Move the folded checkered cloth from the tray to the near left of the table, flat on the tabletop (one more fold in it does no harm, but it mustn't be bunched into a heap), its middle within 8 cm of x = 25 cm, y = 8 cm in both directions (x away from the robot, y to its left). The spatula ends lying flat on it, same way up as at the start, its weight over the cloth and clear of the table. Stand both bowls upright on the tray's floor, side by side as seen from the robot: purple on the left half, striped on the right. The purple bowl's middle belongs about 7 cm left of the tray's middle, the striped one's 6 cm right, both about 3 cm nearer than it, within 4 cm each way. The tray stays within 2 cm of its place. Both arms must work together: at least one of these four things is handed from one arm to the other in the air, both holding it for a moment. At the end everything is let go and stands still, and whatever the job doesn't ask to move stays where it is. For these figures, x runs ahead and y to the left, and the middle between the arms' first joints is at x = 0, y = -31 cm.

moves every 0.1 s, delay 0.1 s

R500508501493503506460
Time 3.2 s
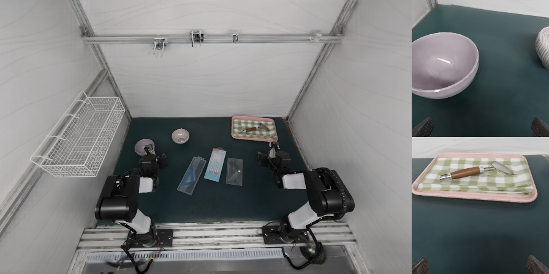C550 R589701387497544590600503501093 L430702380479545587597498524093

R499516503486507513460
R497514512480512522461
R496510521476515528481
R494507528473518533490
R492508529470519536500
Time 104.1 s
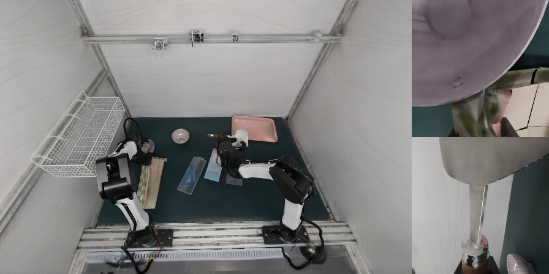C550 R523673398490514599500599486018 L418711372501597522600499500034

L499513492496501503500
L499513492496501503500
L499513492495502503500
L499513492495502502500
L499513492495502502500
L499512492496501502500
L499512492496501502500
L499511492496501503500
L499511492496501503500
L499511492496501502500
L499511492496502502500
L499511492496502502500
L499511492496501503500
L499511492496501503500
L499511492496501503500
L500511492496502502519
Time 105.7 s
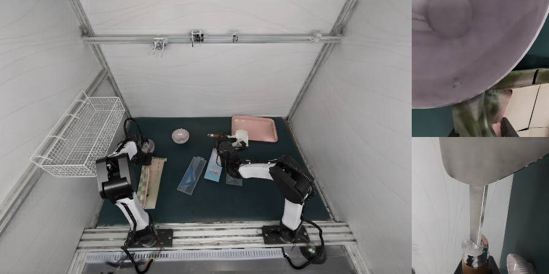C550 R523673398490514599500599486018 L418712372501598522600499500034

L499511492496502502519
L499511492496502502513
L499511492496501502500
L499511492496501503500
L499511492496501503500
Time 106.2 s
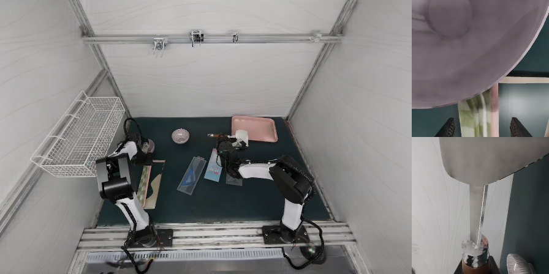C550 R523673398490514599500599486018 L418712372501598522600499500052

R496501497499496499490 L499511492496501503500
R491502493498493498490 L499511492496502502500
R482505486496487496490 L500502493496502502500
R475506480495482494490 L501492494496501502500
R469507473494477492490 L502478495496501502500
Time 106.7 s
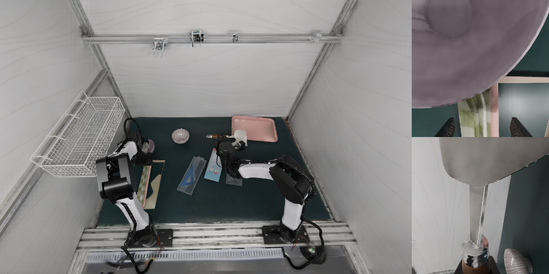C550 R520674396483517597503599483018 L418711371501598521600499500052

R464506469493474491490 L502464497497501503500
R463507468493473491490 L505457500499499503500
R464509468492473491490 L508454499500497503500
R474509475494480493490 L507469496499497503500
R475509476494480493490 L511474500502493503500
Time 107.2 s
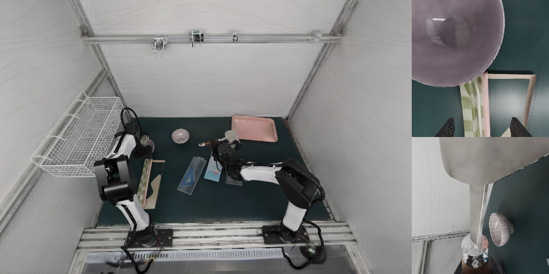C550 R508677387458527587517596478018 L421696376500597525600500501052

R474507475495480493490 L515477505504488503500
R476503477496482494490 L514477508505488503500
R472498476496480495490 L515471515509485503500
R470495476497479495490 L513469517511483503500
R473491480498482497490 L510474515510484504500
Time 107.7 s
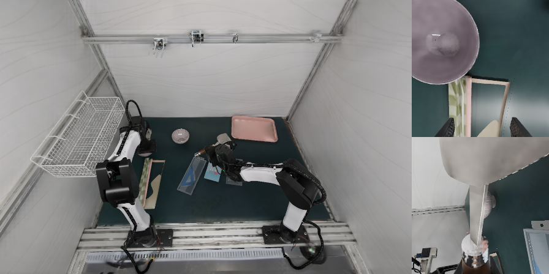C550 R500682380444539573530592474018 L428688380497595531599499513052

R470493476497480496490 L513473519512483504500
R468497473496478495490 L514473523513481504500
R473496477497482496490 L510477521512484504500
R469501474496480496490 L513479525513483504500
R466507472495479494490 L515484527514480505500
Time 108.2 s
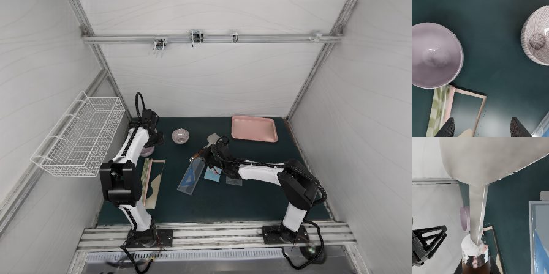C550 R491681372432544558539589478018 L437680387491591541596497528052

R470508476496482495490 L510488523512483505500
R468513474495482494490 L515495528512482505500
R468517472494481493490 L515501530512480504500
R472515477495484494490 L511503528511482505500
R469515474495483494490 L515503529512482505500
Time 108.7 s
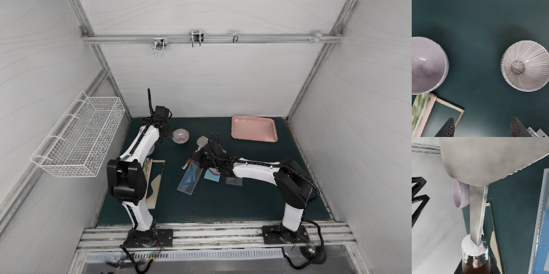C550 R480683364424551541548586482018 L447677396481584550590494544052

R466516472495482494490 L516501530513481505500
R470514476496485495490 L512500528512483505500
R468516473496484495490 L508502522510486505500
R468517471495484494490 L502502517509487505500
R468515474495485494490 L500500514508489505500
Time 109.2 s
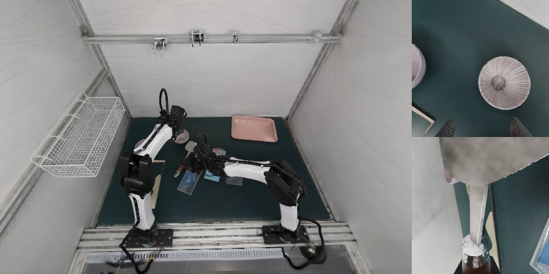C550 R468686356422557525555582487018 L455677404473579555583490555052

R466516471495484494490 L497500511506492505500
R467518469495483494490 L496501508504494504500
R470518472495484494490 L495501506503496504500
R469521471495484494490 L495502506502496505500
R467523471494484493490 L495503505501497505500
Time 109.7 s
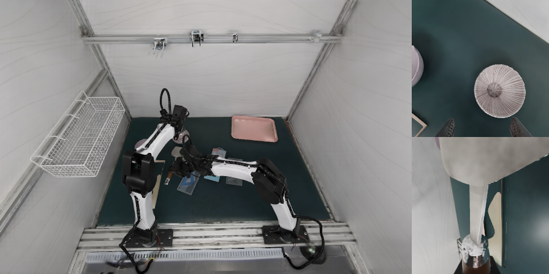C550 R455690348422561509561579494018 L455676406470577557580487559052

R470522474495486494490 L495503505501497505500
R471525474495487494490 L495504503501497505500
R474527476495488494490 L495505503501497505500
R480523482496491495490 L495506503500497505500
R483523484496492496490 L495506503500498505500
